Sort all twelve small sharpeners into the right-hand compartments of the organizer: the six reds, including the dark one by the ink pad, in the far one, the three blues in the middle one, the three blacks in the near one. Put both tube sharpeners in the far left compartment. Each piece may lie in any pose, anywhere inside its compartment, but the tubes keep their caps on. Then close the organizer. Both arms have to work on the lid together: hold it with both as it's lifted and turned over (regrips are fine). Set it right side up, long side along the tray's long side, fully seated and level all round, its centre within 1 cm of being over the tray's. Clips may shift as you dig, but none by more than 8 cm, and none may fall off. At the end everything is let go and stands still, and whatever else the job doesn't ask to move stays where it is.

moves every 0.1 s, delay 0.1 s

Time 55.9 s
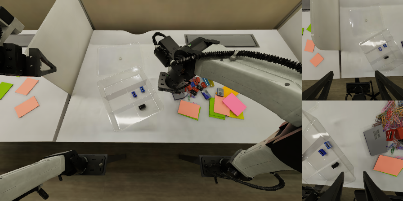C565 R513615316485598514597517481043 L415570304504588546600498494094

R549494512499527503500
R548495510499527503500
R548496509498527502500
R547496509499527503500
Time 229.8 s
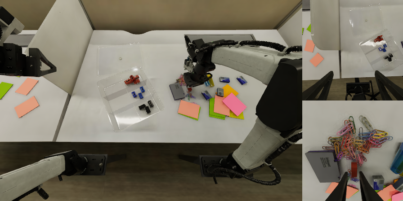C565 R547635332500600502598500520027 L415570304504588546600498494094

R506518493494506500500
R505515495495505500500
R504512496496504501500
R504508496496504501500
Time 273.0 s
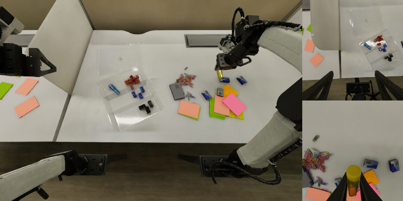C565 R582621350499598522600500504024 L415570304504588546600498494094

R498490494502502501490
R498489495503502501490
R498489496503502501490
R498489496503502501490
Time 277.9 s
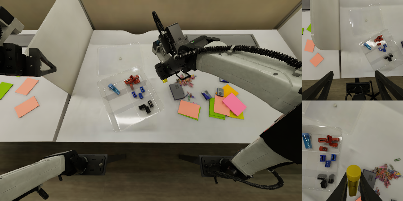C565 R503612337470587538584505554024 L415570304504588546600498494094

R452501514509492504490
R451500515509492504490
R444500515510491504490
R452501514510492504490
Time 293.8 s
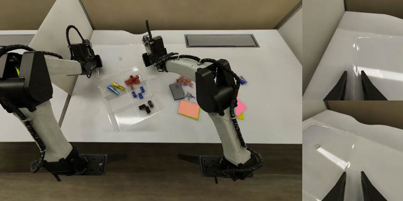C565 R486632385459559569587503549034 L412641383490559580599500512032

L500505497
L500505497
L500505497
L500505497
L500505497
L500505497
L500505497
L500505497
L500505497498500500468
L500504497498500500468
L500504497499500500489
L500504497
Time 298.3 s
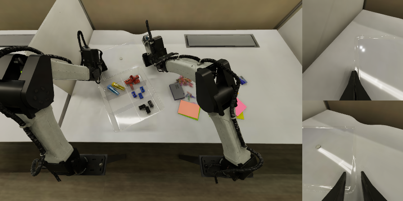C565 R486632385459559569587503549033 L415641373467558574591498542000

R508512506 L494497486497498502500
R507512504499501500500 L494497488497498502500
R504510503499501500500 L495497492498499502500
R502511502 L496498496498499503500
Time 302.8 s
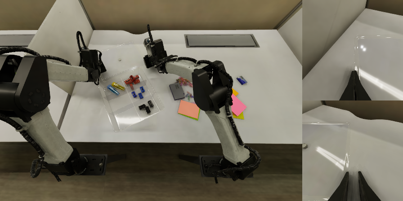C565 R487638387459560569588504548015 L414640369464559572590501544001

R499503499500502499492
R501504500
R501504500
R501504500
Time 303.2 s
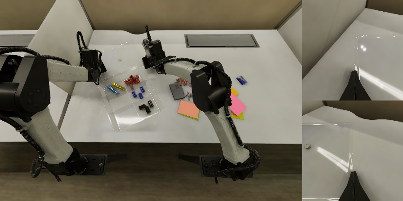C565 R485638386459560569588505548001 L414640369464559572590501544001

R501496502 L500494503
R501489504 L500488505
R502477507 L500477508
R502466510 L500466512
R504453509502502499500 L501453516502502500500
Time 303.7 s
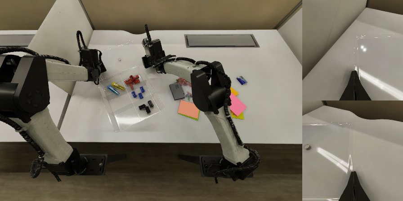C565 R485638386460561568588505547001 L414639369464560571590502544001

R504443508503503500500 L503444519504503501500
R510432501505506502500 L508430523506507502500
R515419496506509503500 L512418526507510502500
R515425496507508502500 L511428524509509501500
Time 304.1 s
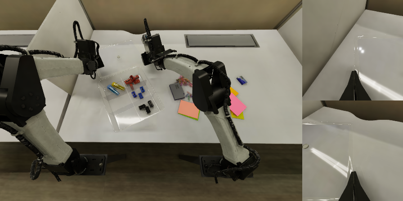C565 R485633386460564566589509545001 L414631370463563568590507542001

R520419487506512502500 L516422522509512501500
R524421476504515504500 L520420519507515503500
R522435479503513503500 L518435517505513502500
R523436477504514504500 L519433514506514503500
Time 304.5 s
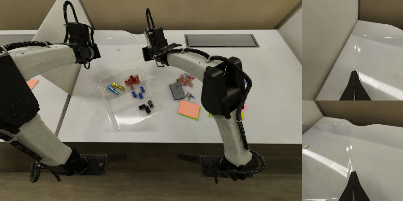C565 R489620381465563569593513536001 L416615373468563571594511533001

R521441473503514505500 L519435511506514504500
R523444465502516506500 L522435509504516505500
R523442463503517508500 L525430508505517506500
R522442461503518508500 L527428506505518507500
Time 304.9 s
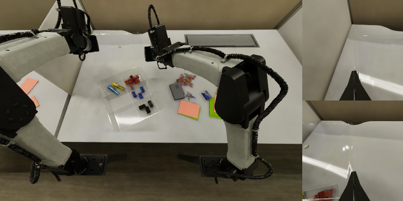C565 R493614372470565570595519523001 L421605373474565571596517520001

R520445460503517509500 L526430504505517507500
R519450459503518509500 L527434502505517507500
R519455456502518510500 L530438499504517508500
R518458458502517509500 L529443497504517507500
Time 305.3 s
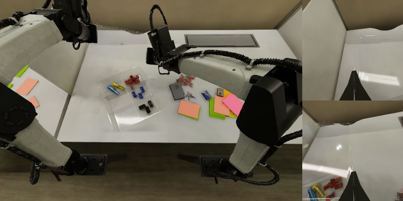C565 R497607360475565572596528508001 L426592372479565573597526505001

R517460459502516509500 L530443496504516507500
R517461462503515509500 L530445495505515507500
R516464465503515508500 L529449496505514506500
R515467476504512506500 L523458498505511503500
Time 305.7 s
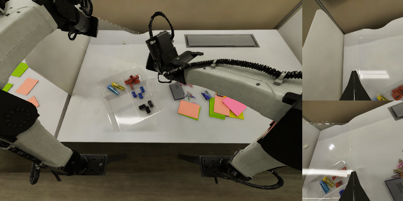C565 R499603348478565573593537494001 L432582370482566573593535491001

R514470480504510505500 L521462498505510503500
R515473482504509504500 L521467499505509502500
R517473482504509503500 L522469500505509501500
R517473487504509502500 L520470502506509500500
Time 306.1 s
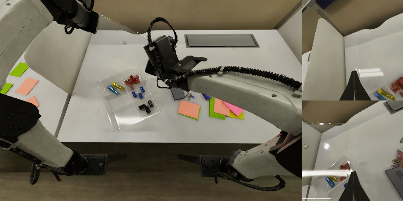C565 R498601341479565573590543488001 L435577368483566573590540485001

R517476492504508500500 L518478504505507499500
R516481496503506499500 L516485507505506498500
R516483497503506498500 L516488508504506498500
R515485498503505497500 L517491510504506498500
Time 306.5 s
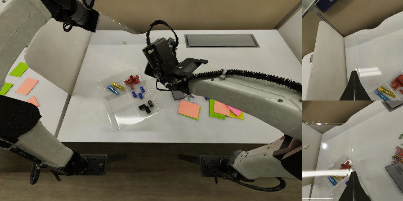C565 R498601339479565573588545486001 L435575367483566573589542483001

R515487498503505496500 L517493511503506498500
R515487499503505496500 L517493511504505498500
R515487499503505496500 L517493511504505498500
R516487499503505496500 L517493511504505497500
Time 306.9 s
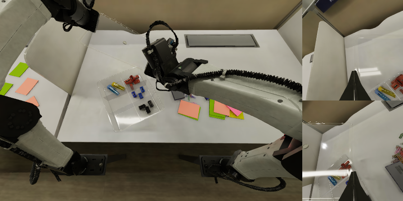C565 R498601339479565573588545486001 L435575367483566573589542483001

R516487499503505496500 L517493511504505497500
R516487499503505496500 L517493511504505497500
R516487499503505496500 L517493511504505497500
R516487499503505496500 L517493511504505497500
R515487499503504496500 L515494510503505497500
R512488499503503497500 L511495508503503498500
R509490499502502498500 L506496506503502498500
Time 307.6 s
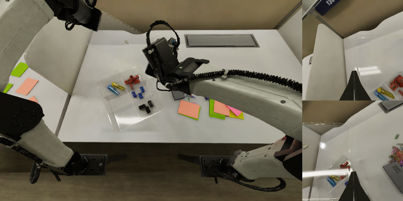C565 R500600339482565574588544483001 L438574368485566574589542481001

R506492499 L503497504
R505493500 L502498504
R505493500 L502498504
R505493500 L502498505
R505493500 L502498505
R505493500 L502498504
R505493500 L502498504
R504494500 L501498504
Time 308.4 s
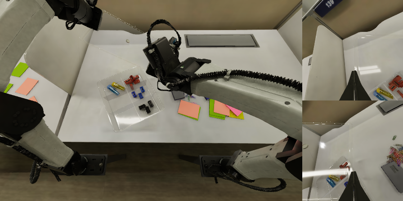C565 R501599339483564575589543483001 L439574368487565574589541480001

R502495500 L500498504
R501495501 L499498504
R501496501 L499498504
R501496501 L499498504
R501496501 L498498504
R501496501 L498498504
R500496501 L498499504
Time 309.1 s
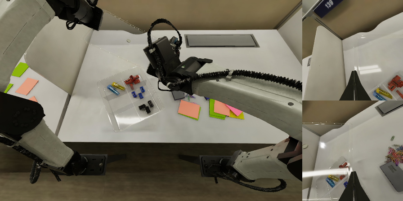C565 R502599339484564575589542482001 L440574368487565575589541480001

R500496501 L498499504
R500497501 L498499503
R499497501 L498499503
R499497501 L498499503
R499497501 L498499503
R499497501 L498499503
R499497501 L498499503
R499497501 L498499503
R499497501 L498499503
R499498501 L498499503
R499498500 L498500503
R499498500 L498500502
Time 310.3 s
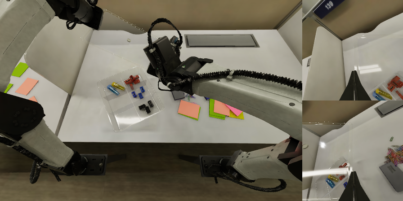C565 R502598339485564576589542482001 L440573369488565575589540479000

R499498500 L498500502
R498499500 L498500502
R498499500 L498500502
R498499500 L498500502
R498499500500499500528 L498500502
R498499500500499500528 L498500502
R498499500500499501518 L498501502
R495499500500498502500 L499500502501498498500
R493499499500498503500 L499500501501497498500
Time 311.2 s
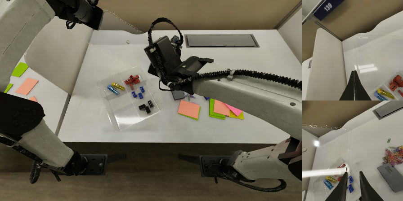C565 R504598339487564576590540482027 L440573369489565575588542477001

R493499499500498503500 L500501501501497497500
R496490494499497504500 L500500501501498497500
R498481490498496505500 L500500501501498497500
R501472487496494507500 L506499501501503497500
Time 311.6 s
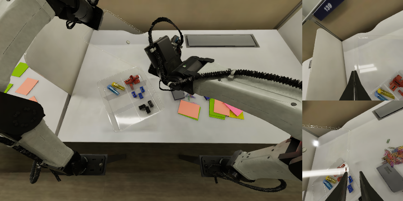C565 R504598339488564576590539481027 L440573369489565575587543477001

R500468486495492509500 L512497501501507497500
R495472489492489512500 L520495500502514497500
R488476491491486514500 L527492500502519496500
R485482493489484515500 L531490499503523496500
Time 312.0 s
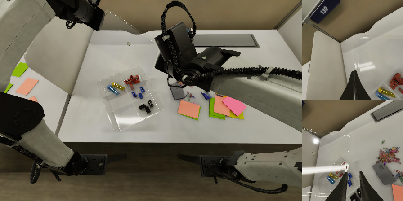C565 R510589336484565574589542482027 L442574369494566575585543469001

R482485492488482516500 L534485498504525495500
R481483492489480517533 L536483497505526494500
R481480492490478518533 L537482495505527494500
R481478491490476519517 L538481493506528494500
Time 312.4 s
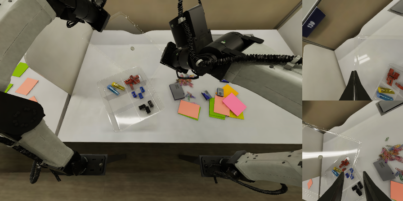C565 R511587337472571565586548485050 L450574369513566574575542449001

R480476490491475520500 L538482492506528493500
R480476489492473520500 L538482490506528493500
R480477487492472520500 L537484488505528493500
R481478485493471520500 L536488484504528493500
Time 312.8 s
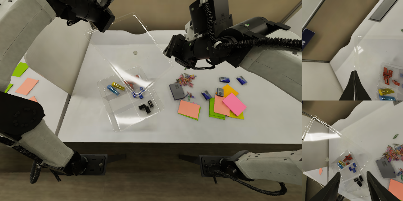C565 R514583337455572553582557492059 L459573367534564569559542431001

R481479484493470520500 L534490482503528493500
R482484482493470519500 L532494478502529493500
R482487481494470519500 L530498475501529494500
R482494480493469518500 L527504471499529494500
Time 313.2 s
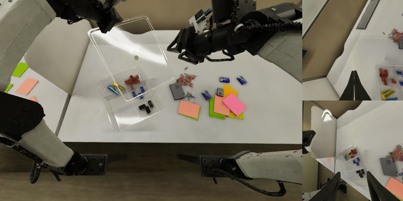C565 R516577335438567540574567504059 L467571364553560559540544420001

R482498479493469518500 L523510467497529495500
R483500477493470518500 L519515462495529496500
R483499475494471518500 L515518459493529497500
R483498473494472518500 L512519456492529497500
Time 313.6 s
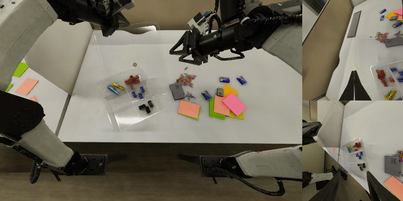C565 R517578330425562523566574516059 L473572358569557545516548414001

R483498473494472519500 L510521454492529497500
R483499473494473519500 L509523453490528497500
R483499473494475520500 L507525452489527496500
R481499473494476520500 L505525452488525495500
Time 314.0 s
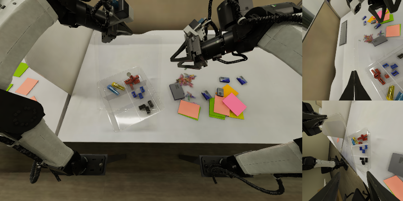C565 R516580324417556504555579526059 L476575349578557526491550414001

R481498474494478520500 L503523454487523494500
R482497480493483518500 L502518461487517495500
R483495482493485518500 L501515465486514495500
R483494484493487517500 L501512467486512495500
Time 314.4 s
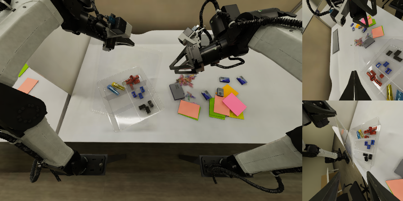C565 R514582318414550490544583534059 L477580342582556509474551418001

R484494486493488517500 L500511468485511495500
R484494488493490516500 L500510471485509495500
R485492490493492515500 L500508474485506495500
R484492491493492514500 L499505476485505495500
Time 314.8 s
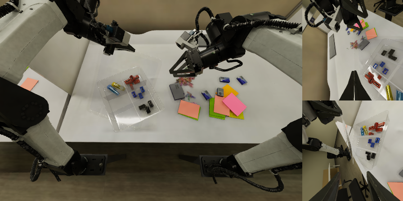C565 R514584315413546483537585537059 L478583338583555500465552422001

R484493490492492514500 L499505475484505496500
R483494490491492514500 L499506474483505496500
R483493490491493514500 L499506476483505496500
R484491493491495513500 L499502479484503496500
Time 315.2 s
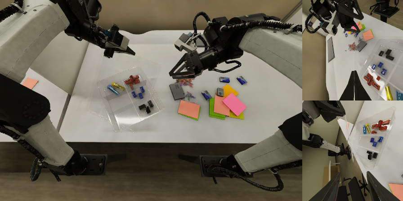C565 R513585313413543478533586539059 L478584335584555494461552424001

R485490495491496512500 L499500482484501496500
R486490496491497512500 L499497484485500497500
R486490497491497511500 L499496485485499497500
R486491497491497511500 L499496486486498497500
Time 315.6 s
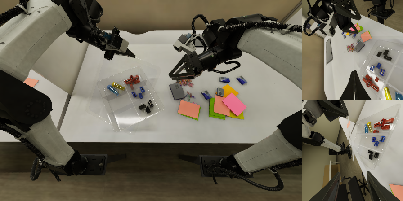C565 R513585312413542476531586540059 L478586334584554491459551425001

R486491498491498511500 L499496487486498497500
R486491498491498511500 L499496487486498497500
R486491498491498511500 L499496487486498497500
R486491498491498511500 L499496487486498497500
R486491498491498511500 L499496487486498497500
R486491498491498511500 L499496487486498497500
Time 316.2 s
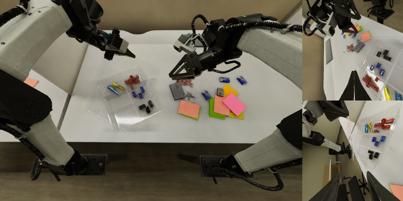C565 R513584312413542476531586540059 L478586333584554491459551424001

R486491498491498511500 L499497487486498498500
R488491498491498510500 L499498489488498499500
R492489498493499509500 L499499491491499499500
R495488498496500508500 L499500493493499500500
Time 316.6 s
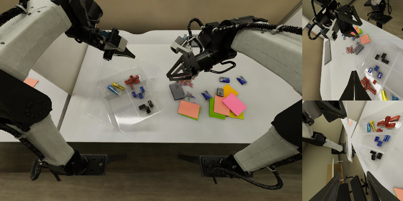C565 R511585312412538472527589536059 L478585332585551488461548421001

R496488498497500507500 L499500494493499500500
R496489498498500507500 L499501494493499501500
R497490498498500506500 L499501494494499501500
R497490498498500506500 L499501494494499501500
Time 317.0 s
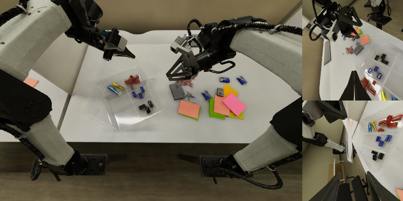C565 R510585312411537472526590535059 L478585331585551488461547421001

R497490498498500506500 L498501495494499501500
R497490498498500506500 L499501495494499501500
R497490498498500506500 L499501495494499500500
R497490498498500506500 L499501495495499500500
R497492499499500505500 L499501495495500500500
R498494499499500504500 L499501495495500501500
